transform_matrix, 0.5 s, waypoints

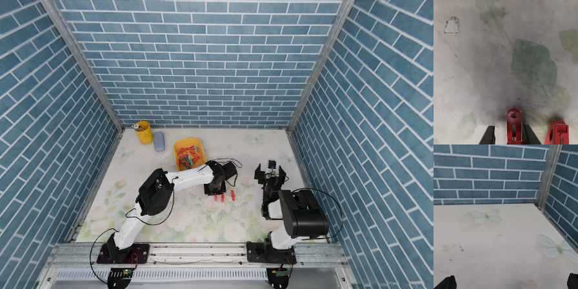R 359 -342 128, 97 -22 -13, -20 -97 11, 92. L 272 -66 20, 12 2 -99, 12 -99 -1, 24. Camera -127 -67 879, 64 -1 -77, 0 -100 1
right matrix: 0.153 -0.203 0.967 0.359 0.079 -0.973 -0.217 -0.342 0.985 0.110 -0.133 0.128; gripper: 0.092
left matrix: 0.986 0.120 0.116 0.272 0.118 -0.993 0.020 -0.066 0.118 -0.006 -0.993 0.020; gripper: 0.024

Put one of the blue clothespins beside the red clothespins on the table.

right matrix: 0.153 -0.203 0.967 0.359 0.079 -0.973 -0.217 -0.342 0.985 0.110 -0.132 0.128
left matrix: 0.990 0.084 0.113 0.279 0.082 -0.996 0.026 -0.055 0.115 -0.017 -0.993 0.065
